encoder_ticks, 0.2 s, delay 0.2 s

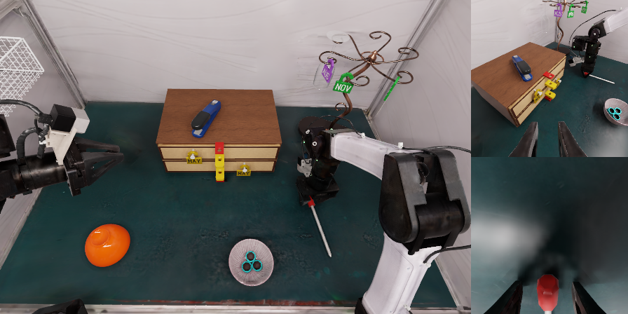R joints 9 116 78 -59 0 -1, 334 -253 14, -11 -2 -99, 17 -99 0, 49. L joints 14 61 56 -36 63 37, 286 223 290, 55 -77 -31, -81 -58 2, 20. Camera -20 -4 688, 61 -3 -79, 0 -100 3
2147,3362,2941,1374,2045,2042,49,2210,2744,2689,1644,2759,2465,20

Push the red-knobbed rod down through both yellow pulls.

2146,3364,2935,1381,2046,2041,9,2210,2744,2689,1644,2759,2465,20
